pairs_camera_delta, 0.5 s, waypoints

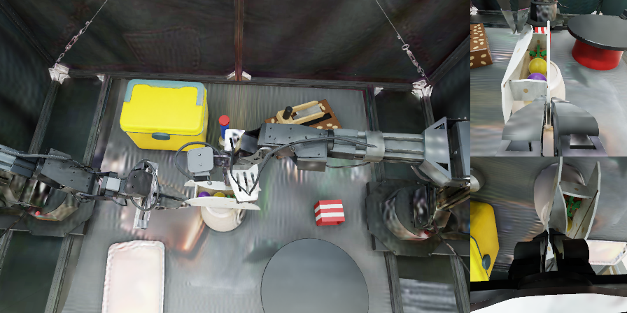R -19 52 718, -35 39 85, 13 92 -37, 0. L -116 109 749, 91 22 35, -6 91 -41, 3. Camera 871, 0 -37 -93

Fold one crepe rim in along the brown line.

R: position x=+0 y=-1 z=+0 rotation rx=-0.1 ry=-0.1 rz=+0.2 | L: position x=+0 y=+4 z=-1 rotation rx=+0.2 ry=+0.2 rz=+0.7 grip=-3
